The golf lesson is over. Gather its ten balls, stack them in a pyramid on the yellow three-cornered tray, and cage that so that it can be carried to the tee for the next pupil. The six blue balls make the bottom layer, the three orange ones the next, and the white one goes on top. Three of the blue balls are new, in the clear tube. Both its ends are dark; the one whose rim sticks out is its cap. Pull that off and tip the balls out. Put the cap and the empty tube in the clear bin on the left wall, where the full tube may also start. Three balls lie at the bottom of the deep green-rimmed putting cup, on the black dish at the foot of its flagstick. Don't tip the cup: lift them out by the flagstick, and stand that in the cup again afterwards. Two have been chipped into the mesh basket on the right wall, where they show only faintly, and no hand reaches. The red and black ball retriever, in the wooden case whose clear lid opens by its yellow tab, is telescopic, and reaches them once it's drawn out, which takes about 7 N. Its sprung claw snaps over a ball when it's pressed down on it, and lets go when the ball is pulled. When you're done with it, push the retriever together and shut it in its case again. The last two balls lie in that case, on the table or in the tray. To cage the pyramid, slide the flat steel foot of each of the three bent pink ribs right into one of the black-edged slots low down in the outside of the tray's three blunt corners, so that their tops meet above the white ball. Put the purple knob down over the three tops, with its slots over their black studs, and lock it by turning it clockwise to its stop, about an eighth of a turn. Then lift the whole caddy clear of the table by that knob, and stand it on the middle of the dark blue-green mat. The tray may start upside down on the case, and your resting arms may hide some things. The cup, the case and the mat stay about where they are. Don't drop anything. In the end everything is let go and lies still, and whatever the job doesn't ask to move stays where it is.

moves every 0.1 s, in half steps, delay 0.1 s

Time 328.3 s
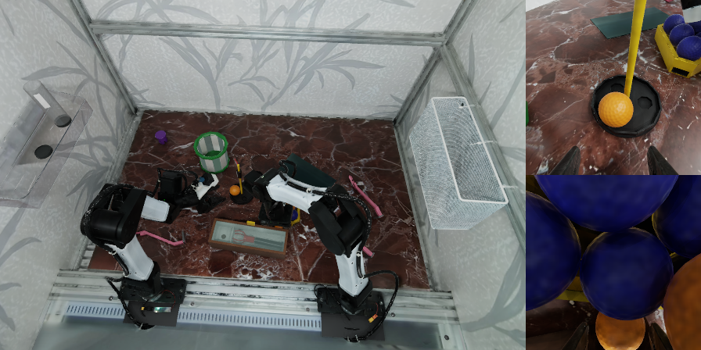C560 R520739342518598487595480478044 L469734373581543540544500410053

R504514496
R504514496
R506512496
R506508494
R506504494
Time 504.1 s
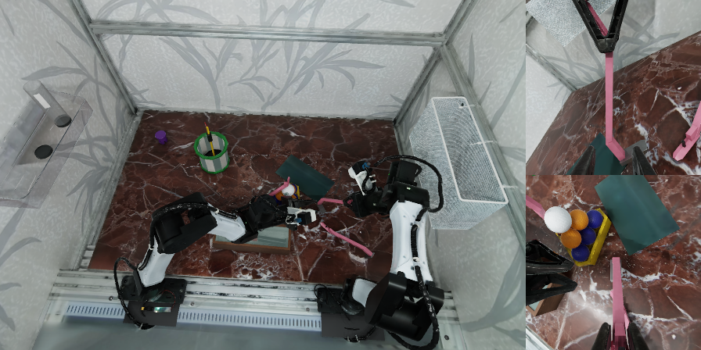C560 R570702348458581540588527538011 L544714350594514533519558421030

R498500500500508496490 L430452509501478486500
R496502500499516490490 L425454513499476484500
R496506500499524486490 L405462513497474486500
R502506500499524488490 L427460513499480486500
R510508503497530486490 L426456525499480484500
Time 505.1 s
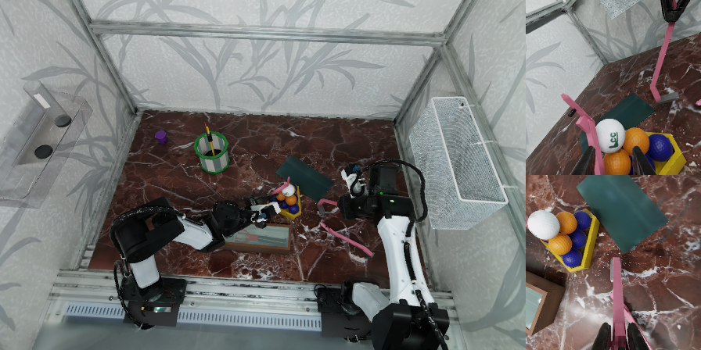C560 R566703347476586546596516521011 L518709355585509553541552425030

R513506509501538480490 L410474536495488482500
R517504509501532484490 L432474525497494484500
R521506509503534482490 L437476519497498484500
R521510509503536482490 L435478519497498484500
R515512507505538480490 L420480528497496484500
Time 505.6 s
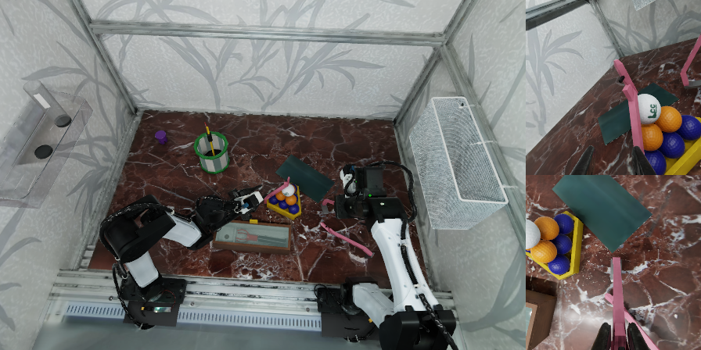C560 R564706347491588546600507507011 L502709364579506560552545427030

R519506509505532484490 L439478518499498486500
R523510510507528485490 L443478516499500486500
R525514512507522489490 L439482516497500486500
R521524511505516492490 L422486526495496486500
R517516511506512494490 L439486516497496488500
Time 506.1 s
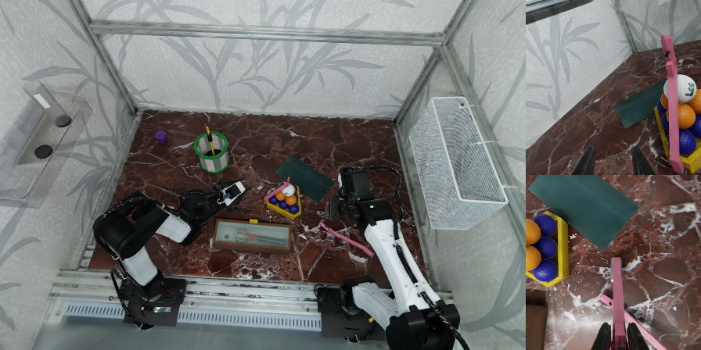C560 R565709346499589546600502497011 L490709372576505565558540429030

R513508513508508493490 L445486512497498488500
R513504515510508493490 L441490512497498488500
R513506513508506493490 L423496524495494488500
R513506511508506493490 L439498514495496490500
R513504507504506494490 L445504512493498490500
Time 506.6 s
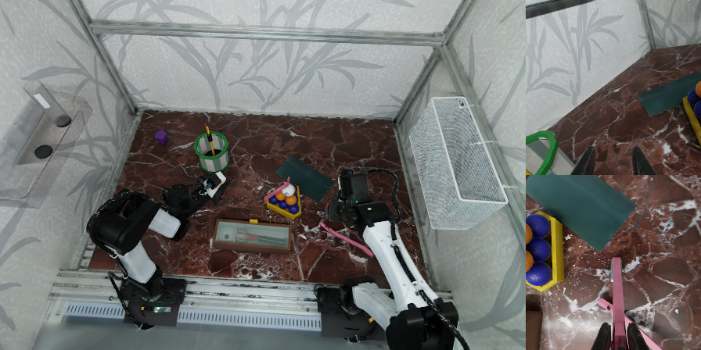C560 R565711348500588548600502496011 L476708379571502571566534433030

R512504505504506494490 L443512512491498493500
R512502505502506494490 L425518523489492493500
R512504505502506494490 L445516514491494493500
R512502503502506494490 L449514512493496492500
R512502503502506494490 L443514514493496492500
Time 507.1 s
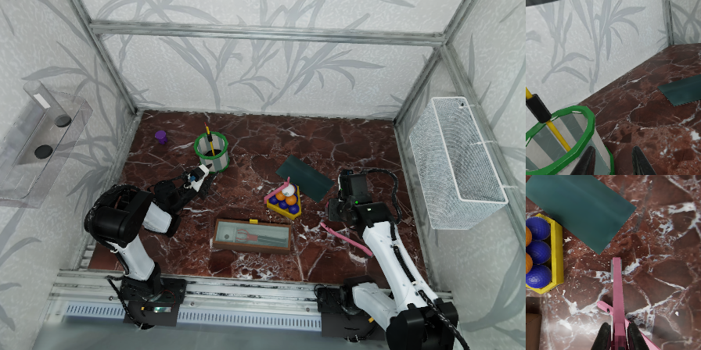C560 R565711348501587549600502496011 L465711384566503575571528436030

R508502501502504496490 L426514525493490492500
R506502502 L445506518495494492500
L451504520495496492500
L446504524497496492500
L428512533495490492500
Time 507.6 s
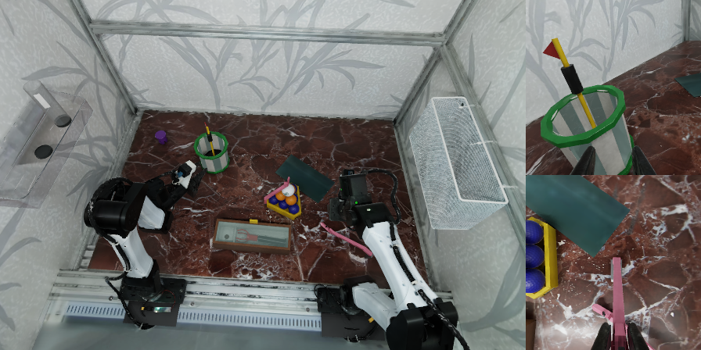C560 R566712348503587549600500494011 L452714390560504580577523441030

L447510522496494494500
L451510520496496494500
L448510524496496494500
L430518535493490492500
L448516524493492492500
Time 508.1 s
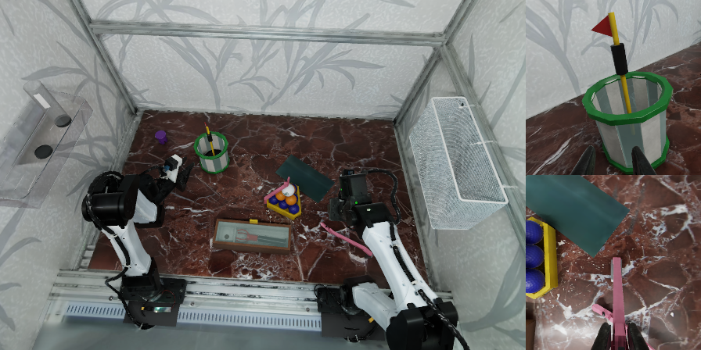C560 R566712348503587549600500494011 L438717398553504585583519447030

L451520522491494493500
L448522524491494493500
L430526535491490493500
L446524524489492493500
L450528524489494491500
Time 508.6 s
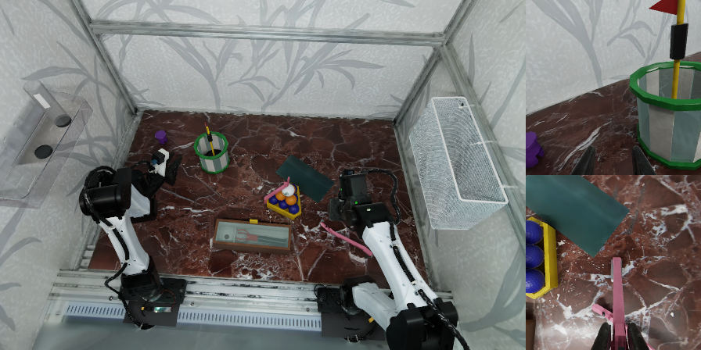C560 R566712348503587549600500494011 L426720406546504589588515454030

L448532526487494491500
L432538537487490491500
L448530524487492491500
L450532524489492491500
L448536526489492491500
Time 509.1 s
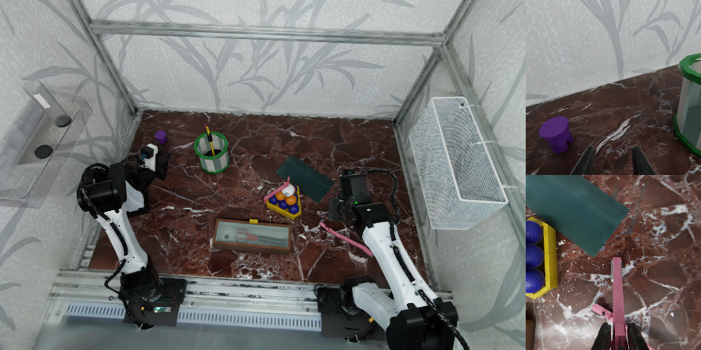C560 R566712348503587549600500494011 L416724413541505591591510459030

L436540535489490489500
L446534526489490491500
L455530519489492491500
L465528517489492491500
L465528517491492493500
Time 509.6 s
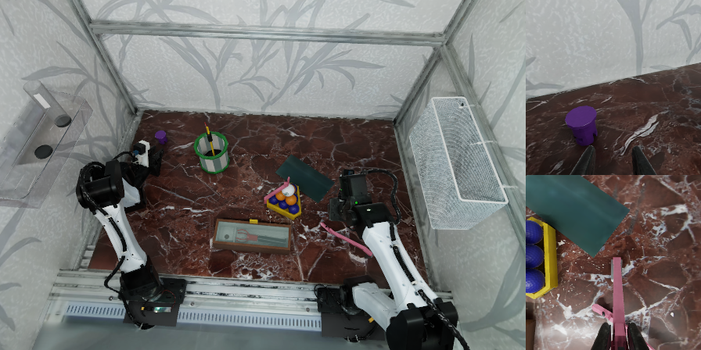C560 R566712348503587549600500494011 L406728420536506593593506464030

L465528513491492493500
L467526510491492493500
L471522508492492495500
L474520506492494495500
L474520504492494495500
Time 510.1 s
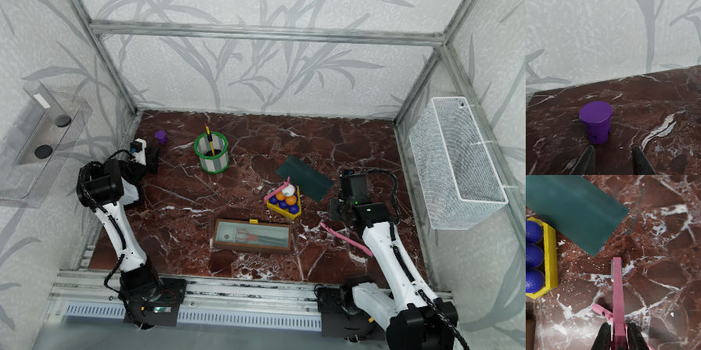C560 R566712348503587549600500494011 L402731423533506594594503467030

L474520504492494495500
L474522504492494495500
L480520501494494494500
L484518499494496496500
L488516495494496496500
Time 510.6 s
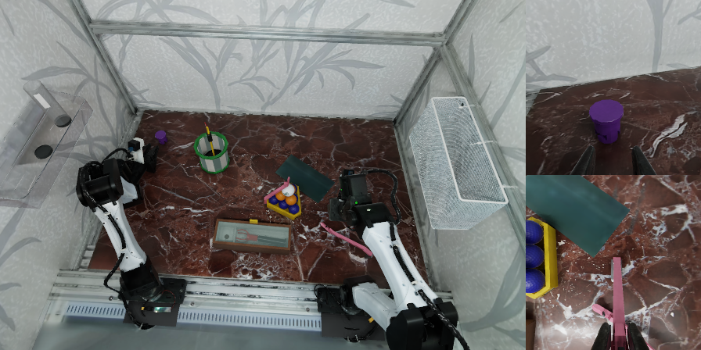C560 R566712348503587549600500494011 L400732424532507595595502468030

L488512495494496496500
L488510495496496498500
L488510495496496498500
L490508497
L494508496
L500508496
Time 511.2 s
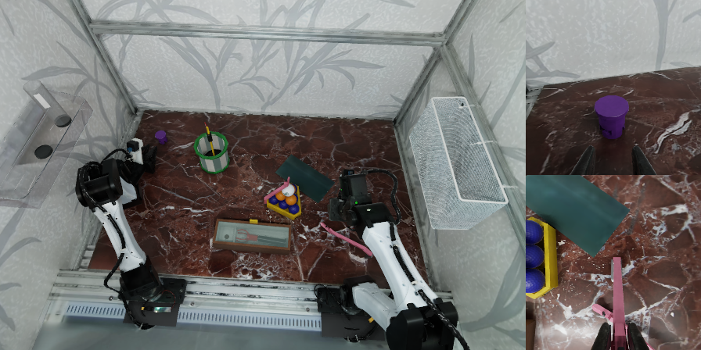C560 R566712348503587549600500494011 L398733424530508595595501470030

L502506498
L502504498
L502504498
L502504498
L502504498
L502504498
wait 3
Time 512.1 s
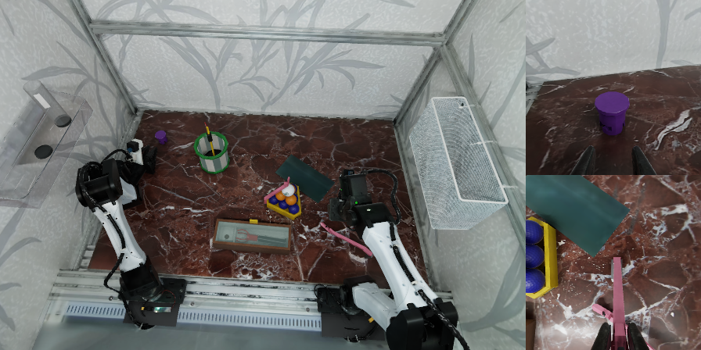C560 R566712348503587549600500494011 L398734424530509595595500470030

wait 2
R500500500500500500521
R500500500500500500521
R500500500500500500517
hold
R498498504
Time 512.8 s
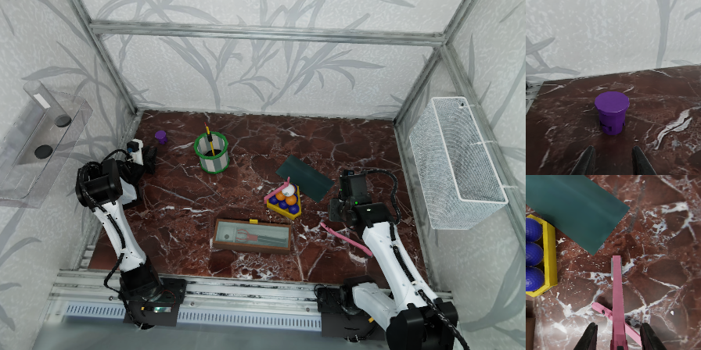C560 R566712348503587549600500494031 L398734424530509595595500470030

R498498504
R501502520484502501500
R503506538470502502500
R502506554458500503500
R502506560454500503500
R501516546452498503500
R503522540450498506500
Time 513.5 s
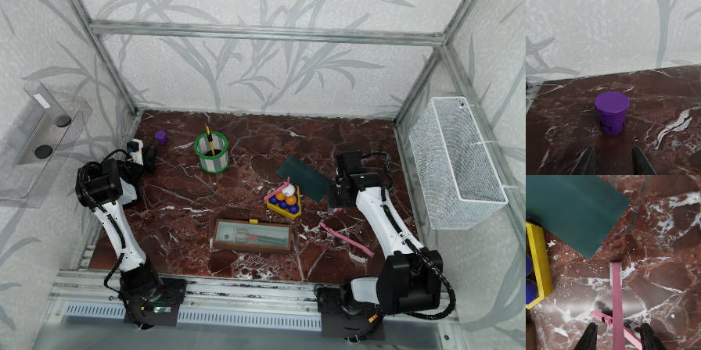C560 R567715359503597525600499492031 L398734424530509595595500470030

R504552522456498503500
R502570506462498503500
R502574496472498502500
R504584500478498502500
R505592512484498501500
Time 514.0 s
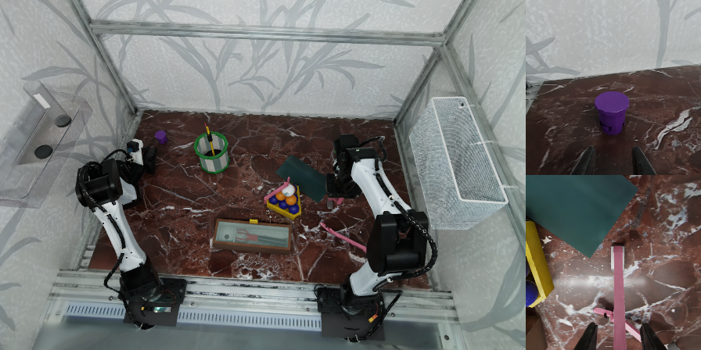C560 R566718359500600504600500493031 L398734424530509595595500470030

R504596522490500499500
R506596530494500498500
R500500500500500500500
R500500500
R500470494
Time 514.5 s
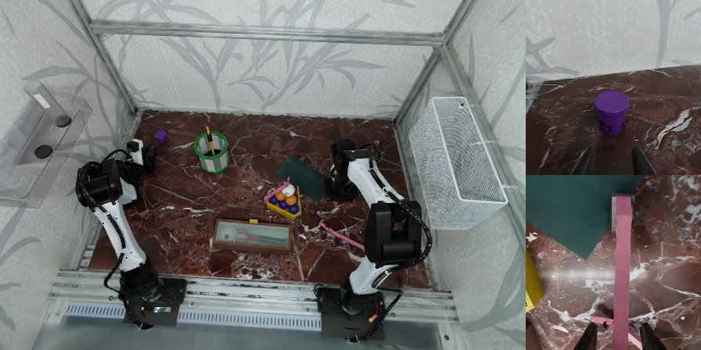C560 R566724359500600500600500493031 L398734424530509595595500470030

R502476500
R502484500
R502486500
R502484500
R502484500
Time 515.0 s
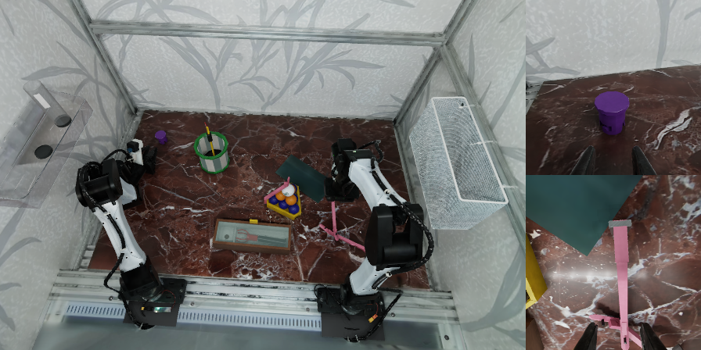C560 R566722359500600501600500493031 L398734424530509595595500470030

R502488500
R502492498
R500496498
hold
hold
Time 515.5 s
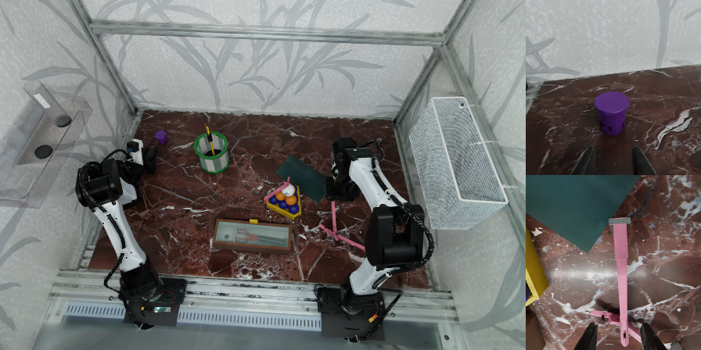C560 R566721359500600501600500493031 L398734424530509595595500470030

hold
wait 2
R500502500518500499500
R502504498534498500500
R504510496546498499500
R504514506550498496500
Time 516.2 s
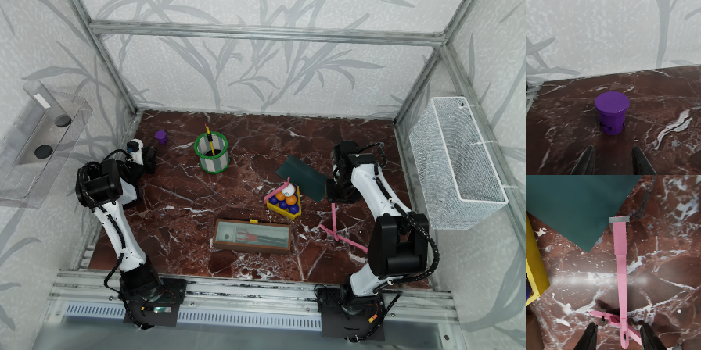C560 R567720356499599513600502493031 L398734424530509595595500470030

R503516520554498496500
R502518524554496494500
R502514524556496494500
R502508528558496494500
R502506528560498496500
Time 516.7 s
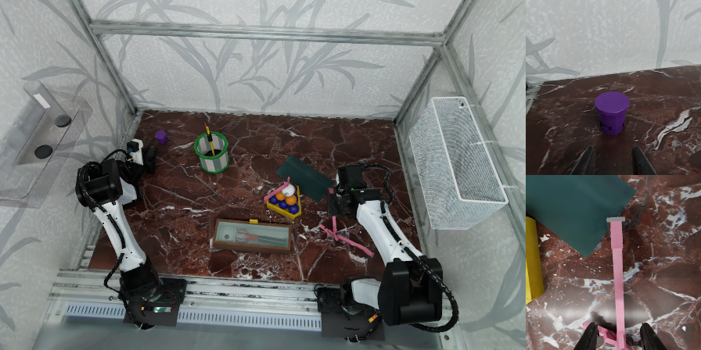C560 R567723353501591541600502495031 L398734424530509595595500470030

R502504528562498496500
R502500528562498496500
R500496528562496496500
R502490530564498495500
R502488528564498495500
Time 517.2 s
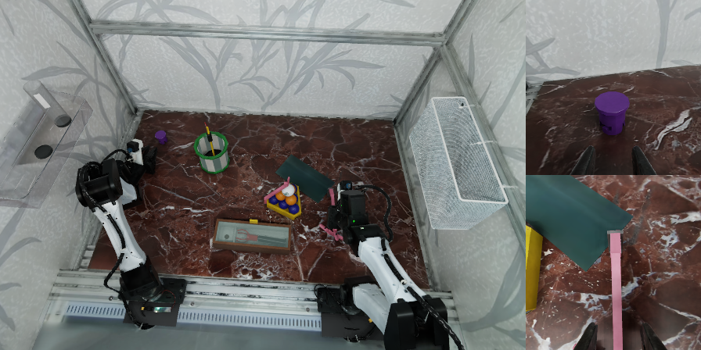C560 R568727352501573568600501497031 L398734424530509595595500470030

R500482528550498496500
R500476528536500497500
R498472528524500498500
R499482520516500499500
R499492512512500499500
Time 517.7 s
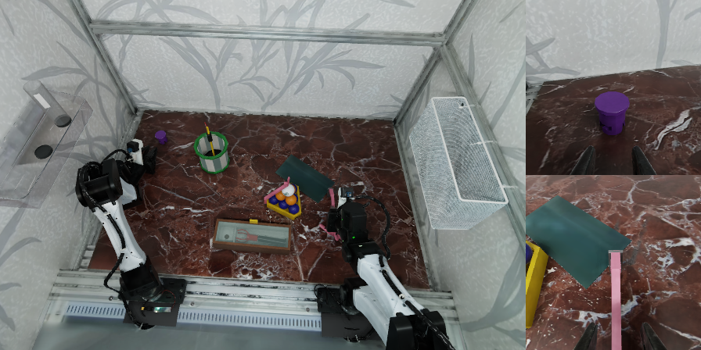C560 R568725354501560580600500498031 L398734424530509595595500470030

R499496510510500499500
R501498508506500500500
R500500506
R500498504
hold
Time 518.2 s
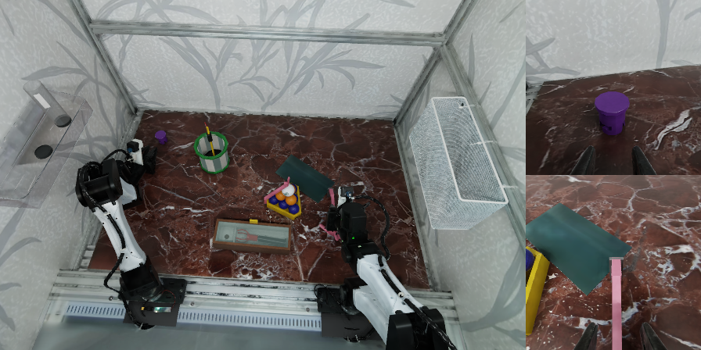C560 R568725356501558582600500499031 L398734424530509595595500470030

hold
hold
hold
R500504498
R500504498
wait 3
R501520516
R500534530
R499534536
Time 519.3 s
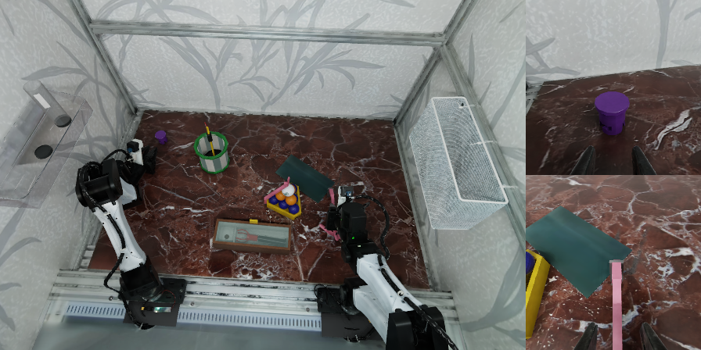C560 R568730357502561579600499499031 L398734424530509595595500470030

R499522538
R499496542514500501500
R499486544516500503500
R499488538514500501500
R498482532512498501500
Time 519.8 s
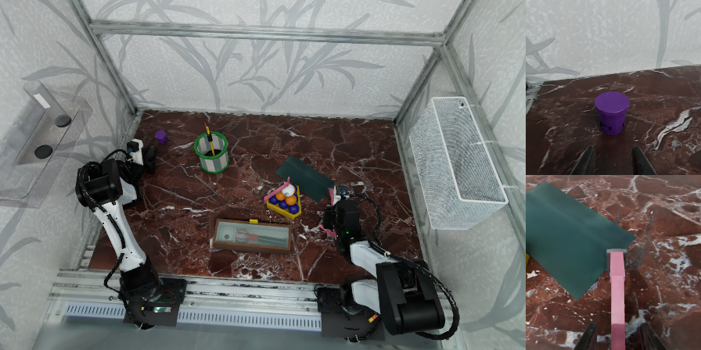C560 R568736361502562579600499498031 L398734424530509595595500470030

R498480530512498501500
R498482530510498503500
R498488532510500503500
R496488534508500503500
R496484534510498503500
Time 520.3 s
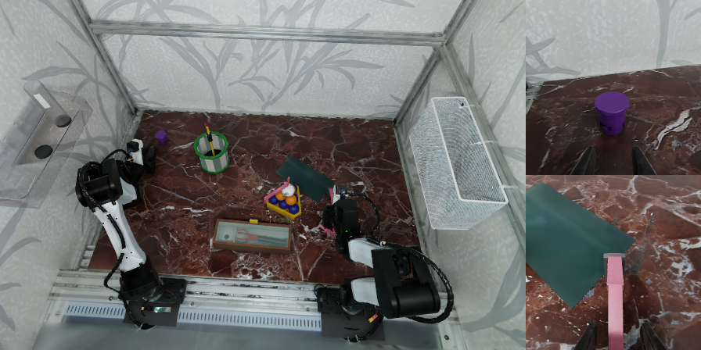C560 R568738362503562579600498498031 L398734424530509595595500470030

R496476532510498503500
R496474528510498503500
R496476524510498501500
R496478522508498501500
R495480520508498501500
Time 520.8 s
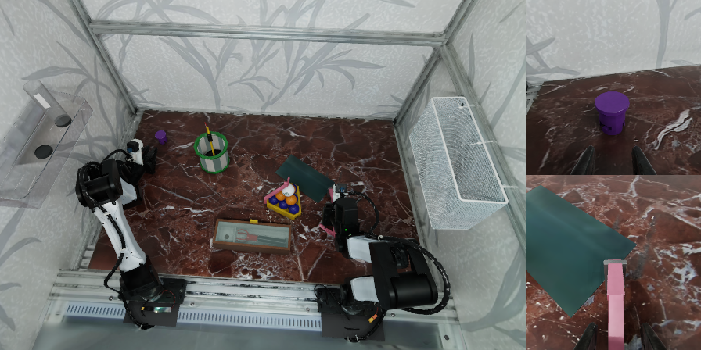C560 R568737364503560580600498498031 L398734424530509595595500470030

R497482518506498502500
R497484516
R499490510
R498496504
hold
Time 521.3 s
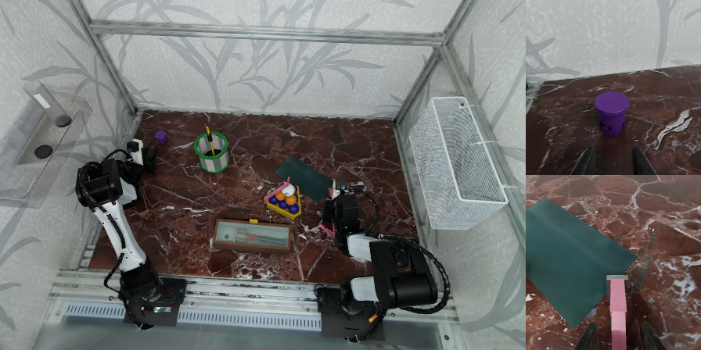C560 R568735367502558582600499499031 L398734424530509595595500470030

hold
hold
R500502500500500500468
R500502500500500500468
R500500500500500500488
R500500498500500500491
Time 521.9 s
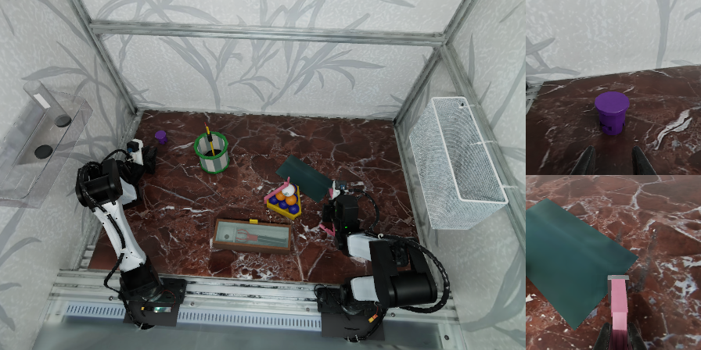C560 R568735367501558582600499499009 L398734424530509595595500470030

R500500498500500500491
R502500498500502500491
R502470498
R500438500498502502491
R500430502487510509491
R498440504473516516491
R499484492455522519491
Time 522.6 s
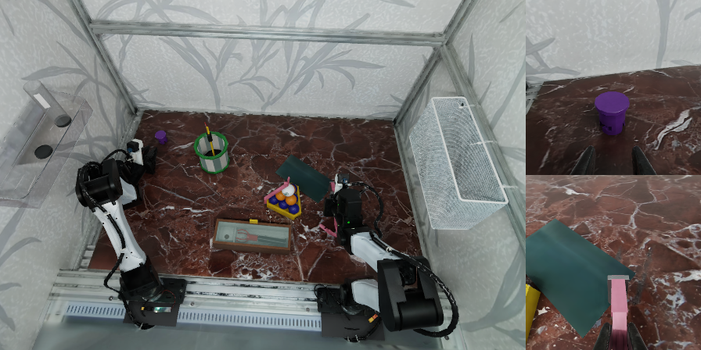C560 R567721371501556583600502497009 L398734424530509595595500470030

R500518476441526522491
R502534468437526521491
R502534466435528521491
R500528466437526519491
R498522466439526518491
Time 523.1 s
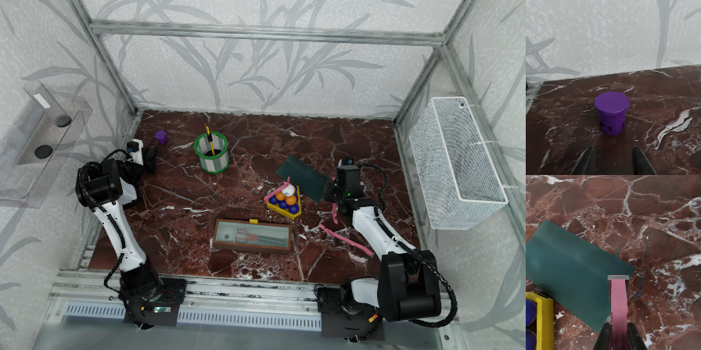C560 R567720372503579562598511481009 L398734424530509595595500470030

R497518464439524518491
R499518460439524518491
R501516458437524519491
R499516456437524517491
R499518454435522517491
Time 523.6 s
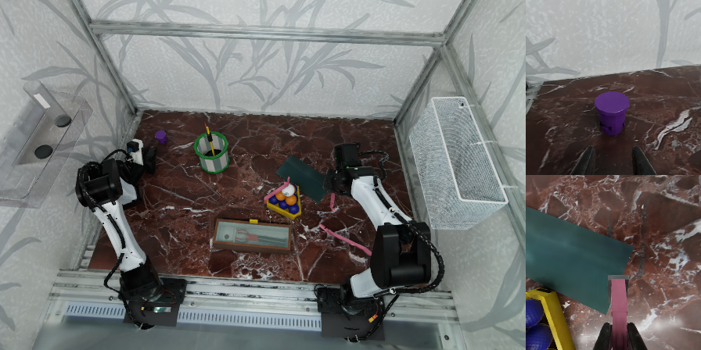C560 R567721373499595532592513464009 L398734424530509595595500470030

R497518452435522517491
R496520448435520515491
R494520448435520515491
R492522446433520515491
R490524449431520515491
